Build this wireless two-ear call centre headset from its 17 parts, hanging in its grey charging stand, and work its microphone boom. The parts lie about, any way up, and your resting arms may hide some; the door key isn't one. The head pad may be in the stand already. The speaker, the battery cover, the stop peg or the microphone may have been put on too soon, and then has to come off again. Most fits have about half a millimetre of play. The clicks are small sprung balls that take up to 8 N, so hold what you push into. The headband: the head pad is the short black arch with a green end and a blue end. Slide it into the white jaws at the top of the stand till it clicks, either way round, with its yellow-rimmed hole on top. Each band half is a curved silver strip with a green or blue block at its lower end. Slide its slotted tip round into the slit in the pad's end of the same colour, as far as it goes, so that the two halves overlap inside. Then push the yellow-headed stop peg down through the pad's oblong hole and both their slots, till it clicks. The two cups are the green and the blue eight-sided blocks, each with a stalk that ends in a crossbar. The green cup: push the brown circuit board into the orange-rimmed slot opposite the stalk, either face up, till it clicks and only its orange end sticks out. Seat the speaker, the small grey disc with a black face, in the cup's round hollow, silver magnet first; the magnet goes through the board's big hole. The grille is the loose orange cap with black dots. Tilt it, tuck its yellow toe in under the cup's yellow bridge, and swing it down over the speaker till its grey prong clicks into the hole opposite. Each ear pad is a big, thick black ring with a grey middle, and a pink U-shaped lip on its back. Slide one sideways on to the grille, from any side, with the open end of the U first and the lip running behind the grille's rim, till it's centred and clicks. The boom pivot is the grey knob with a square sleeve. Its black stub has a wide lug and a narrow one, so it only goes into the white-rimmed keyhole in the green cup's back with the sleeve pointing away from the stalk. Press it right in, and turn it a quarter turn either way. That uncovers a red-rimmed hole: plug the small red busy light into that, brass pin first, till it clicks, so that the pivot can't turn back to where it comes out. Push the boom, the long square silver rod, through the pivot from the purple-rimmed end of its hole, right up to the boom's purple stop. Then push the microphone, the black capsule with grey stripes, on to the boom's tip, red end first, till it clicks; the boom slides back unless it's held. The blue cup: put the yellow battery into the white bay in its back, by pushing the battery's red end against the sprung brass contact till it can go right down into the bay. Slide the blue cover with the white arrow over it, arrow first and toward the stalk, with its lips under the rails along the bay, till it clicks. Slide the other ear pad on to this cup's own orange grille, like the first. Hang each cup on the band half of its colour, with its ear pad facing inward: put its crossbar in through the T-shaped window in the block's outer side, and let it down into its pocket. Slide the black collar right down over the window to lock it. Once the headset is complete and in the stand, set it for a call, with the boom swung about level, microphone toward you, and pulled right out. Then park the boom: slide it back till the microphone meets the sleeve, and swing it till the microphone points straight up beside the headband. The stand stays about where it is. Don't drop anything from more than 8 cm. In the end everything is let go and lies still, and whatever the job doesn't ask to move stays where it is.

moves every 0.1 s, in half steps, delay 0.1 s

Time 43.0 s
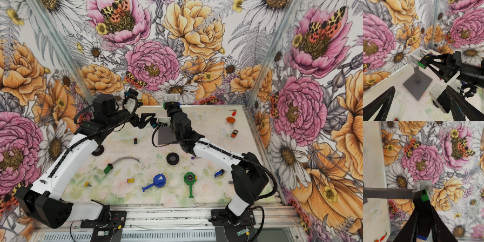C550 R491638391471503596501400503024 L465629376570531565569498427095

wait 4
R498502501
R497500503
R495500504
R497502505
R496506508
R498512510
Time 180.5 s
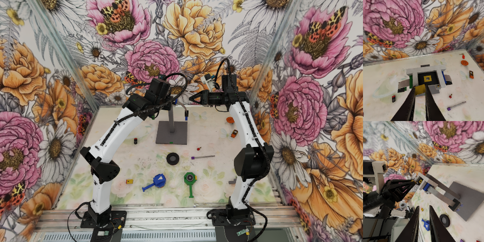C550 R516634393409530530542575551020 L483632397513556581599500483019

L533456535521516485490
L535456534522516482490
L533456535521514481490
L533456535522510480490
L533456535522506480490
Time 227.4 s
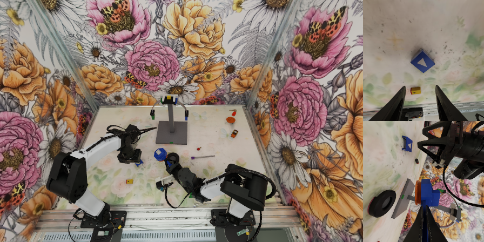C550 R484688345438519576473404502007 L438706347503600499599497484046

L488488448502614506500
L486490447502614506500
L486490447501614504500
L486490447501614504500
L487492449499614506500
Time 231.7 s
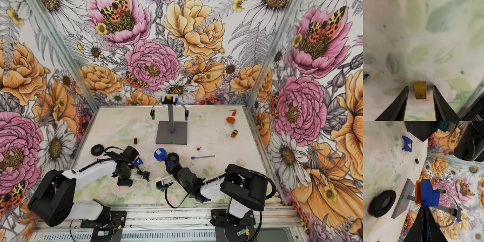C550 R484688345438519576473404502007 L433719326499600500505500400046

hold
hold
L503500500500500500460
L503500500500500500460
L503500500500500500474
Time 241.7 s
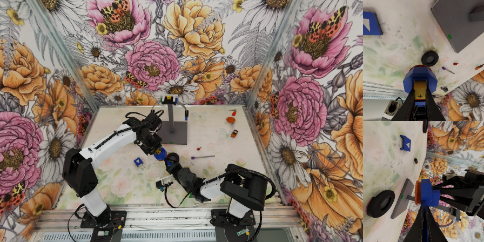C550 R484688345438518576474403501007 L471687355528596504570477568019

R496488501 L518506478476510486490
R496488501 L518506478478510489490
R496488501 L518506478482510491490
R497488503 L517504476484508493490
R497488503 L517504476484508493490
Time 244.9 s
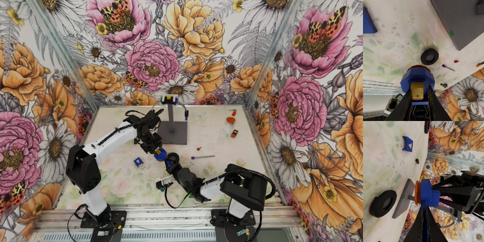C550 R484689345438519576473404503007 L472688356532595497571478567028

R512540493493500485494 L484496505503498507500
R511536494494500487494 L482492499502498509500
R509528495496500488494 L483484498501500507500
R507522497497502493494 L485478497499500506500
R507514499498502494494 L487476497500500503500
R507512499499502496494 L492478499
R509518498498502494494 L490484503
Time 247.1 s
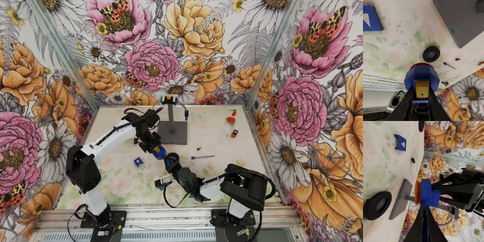C550 R484686345438515577478402501007 L471685354530595495572480567028

R507526497497500490494 L504494502
R506524498495500491494 L504494502
R503520497497500493494 L504496502
R503514497498500494494 L504496502
R502510499 L504496502
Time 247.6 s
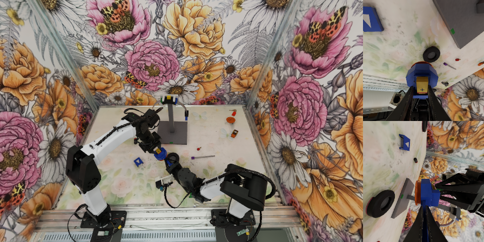C550 R484688345439518577475403502007 L471685354530595495572480567028

R500506500 L504496502
L503496500
L501496502
hold
hold
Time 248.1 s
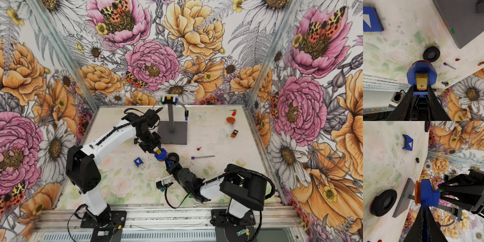C550 R485689345439519577473404503007 L471685355531595495572480566028

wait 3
L500500500500500500479
L501500502500500500479
L501502502500500500490
L500504503
L500508503
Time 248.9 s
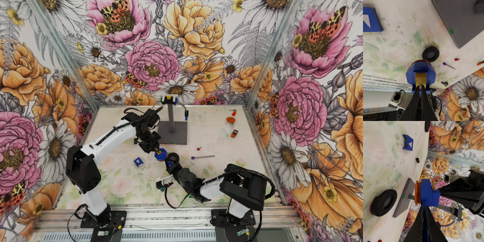C550 R485689345439519577473404503007 L471684355531595496572480566005

L501510504
R497488500501500504494 L501516502
R494478502505500509493 L501520502
R491468502506498513494 L502524499
R490460500507498515494 L499528496494500502500
R488456502507498518494 L497528493493500503500
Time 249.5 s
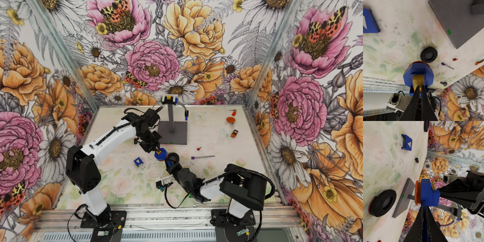C550 R484688345439517577475403502007 L472685356532595497572478566005

R488456502507498518494 L497526493493500503500
R488452502507498518494 L498528491491500505500
R487444503509498521494 L498530491491500505500
R487440503510498522494 L498530491491502505500
R486436501509498524494 L497532493491500505500
R486436501509498524494 L497532493491500505500
R486436501509498524494 L498532491491500505500
R486438501510498522494 L498532491491500505500
R486438501510498522493 L498532491491500505500
R487438503510498522494 L495530494492500506500
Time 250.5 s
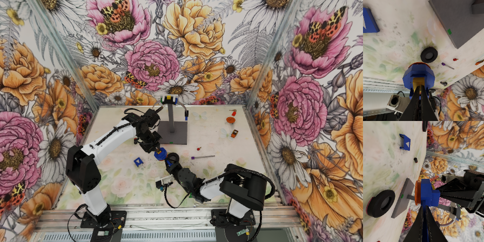C550 R484688345439517577475403502007 L472685356532595497572478566005

R487438503510498522494 L495526494492500506500
R487436503510498525494 L495524494492500506500
R487436503510498525494 L495520494494500505500
R487436503510498525494 L493518495495500504500
R487436503510498525494 L495518497495500504500
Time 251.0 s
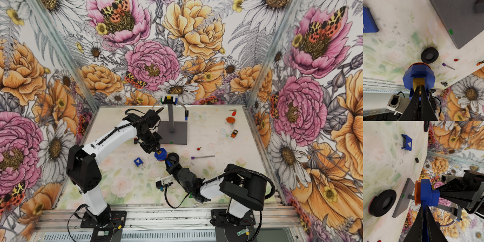C550 R485688345439518577474404502007 L472686356532595496572478566005

R487436503512498524493 L496516495494500505500
R487438503512498524493 L495516494494500505500
R490438503510500525493 L495516494495500504500
R490438503510500525493 L496516495495500504500
R491438502512500524493 L496516495495500504500
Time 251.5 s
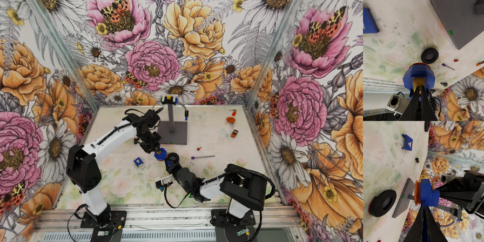C550 R484688345439519577473404503007 L472686356532595496571478567005

R491440502512498524493 L495516494494500505500
R491440502513500526493 L495516494494500505500
R491440502513500526493 L496516495495500504500
R491440502513500526493 L496516495497500505500
R519538492496500488493 L478472505505502506500
R549634481478502451493 L459430513513502507500
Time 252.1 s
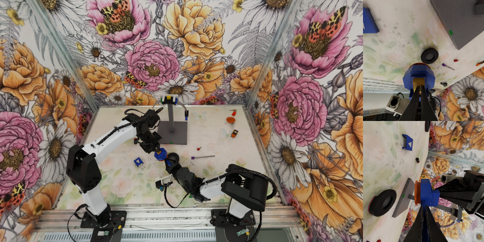C550 R484688345440520577473404503007 L472686356532595496571478567005

R541618484480502457493 L424448520518502519500
R536612487481502461493 L389482525522502531500
R536612487483502463493 L371530519520502538500
R532602489485502466493 L368558512517502543500
R531600490484502467493 L384574512513502538500
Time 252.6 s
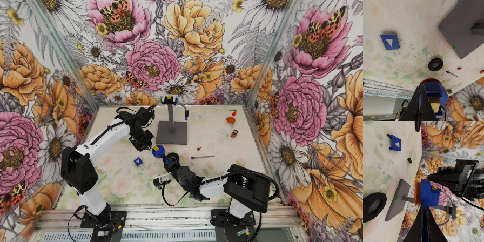C550 R481677346437508577485401497007 L452692357514599498574491567005

R531610490484502464493 L399576518515504531500
R531618490481502461493 L424570508509504524540
R526622491481502461493 L443566497504502517540
R528636493479502455493 L471530505508504509539
R529650492477502449493 L484508513509502505519
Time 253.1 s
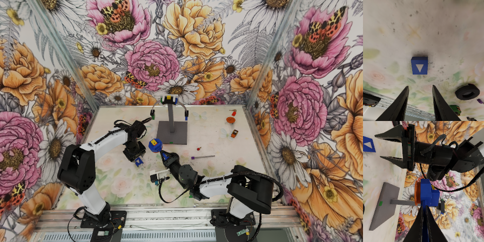C550 R481668346437496577496400492007 L441708353501600494575503567053

R531666493473502445493 L492490522511502504510
R531674493473502442493 L491488518510502502500
R531676493473502442493 L490488513507502502500
R531676493473502442493 L490488513507502502500
R531676493473502442493 L490488510505502503500
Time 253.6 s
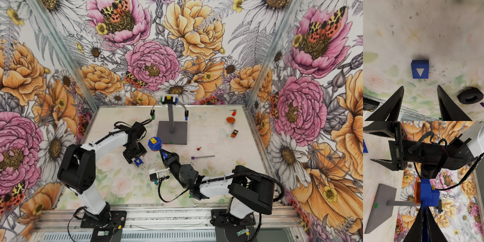C550 R481668346437496577497400492007 L440708355501600496575502566063

R529664495473502445493 L495488509
R525632493478502454493 L498488507
R519592495485502466493 L501488507
R515558496490502478493 L501490504
R509538498492502483493 L501492502
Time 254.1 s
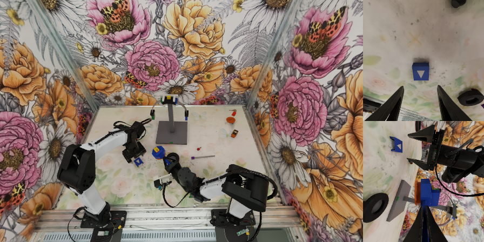C550 R483685345437515576478402501007 L439708356499600498576502565063

R507524499496502488493 L502494499
R506514501497502493493 L500494497
R504504502 L500496497
hold
R501494502
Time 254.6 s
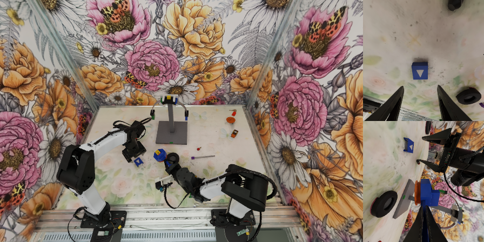C550 R484689344439521576472404504007 L439707356499600499576501565063

R501492502
R500492500
R498492501
R498492501
R498492501
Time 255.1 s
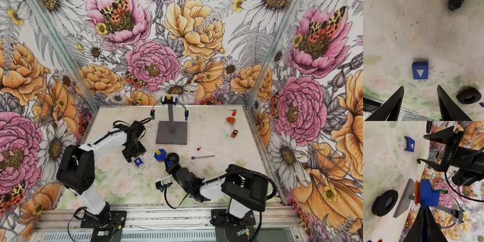C550 R484689345439521577472404504007 L439707356499600499576501565063

R497492500
R497492500
R498492501
R498492501 L502520509503498497500
R498492501 L501536514507498497500
R497494500 L502546519507498497500
R498496501 L500550513
L500546513
L498546504500498500500
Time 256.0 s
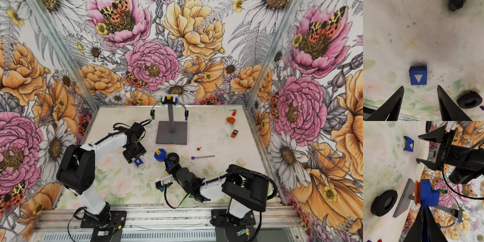C550 R484689345439521577472404504007 L439712357501600503575498566063

L498544501
L498538501
L496536498496498501500
L495536494494498502500
L495536491493498503500
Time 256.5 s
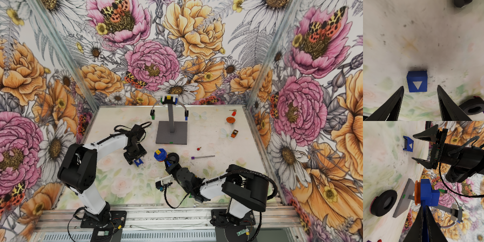C550 R484688345439521577472404504007 L439715357501600502575498566063

L494536489493500503500
L495532491493500503500
L497528493494500502500
L496524495
L496522495
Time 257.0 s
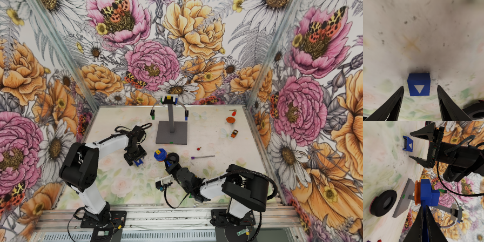C550 R484688345439520577472404504007 L439717356500600501575499566063

L496522495
L496522495
L497518497
L499512498
hold
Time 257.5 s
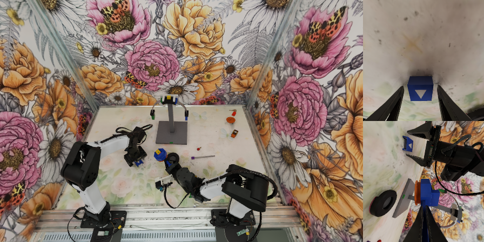C550 R484688345439520577473404504007 L439719356499600499575501566063

hold
L499500498500498500460
L499500498500498500460
L499500498500500500460
L499500498500500500463
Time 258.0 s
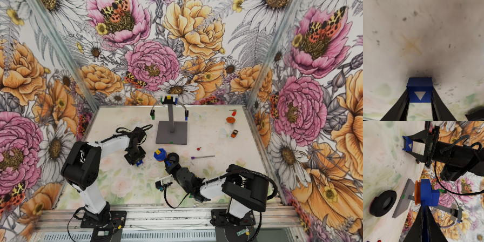C550 R484688345439520577473404504007 L439719356500600499575501566037

L499500498500500500463
L499500498500500500463
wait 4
L500466484493500498490
L503432469487500497490
L525398480486500489490
L552372501490500478490
L576368518493500469490
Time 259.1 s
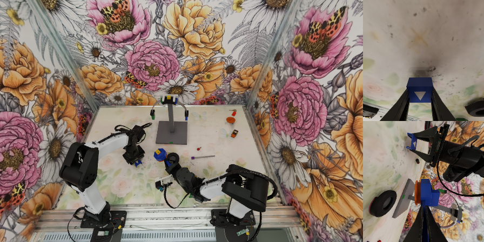C550 R484688345439520577473404504007 L440710356502600495575502566037

L588378516488502466490
L595392528491500466490
L602404543494500467490
L592444521493502475490
L581474496493506482490
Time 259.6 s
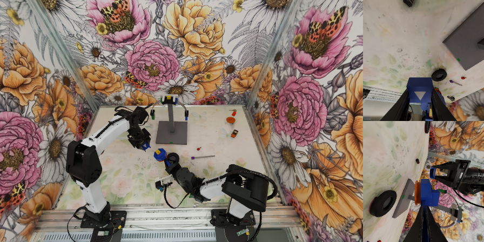C550 R484688345439520577473404504007 L456689368521598499573485566037

L555494476490504490490
L536496481492502493490
L521492491495500494490
L515490496496500495490
L515490496496500495490
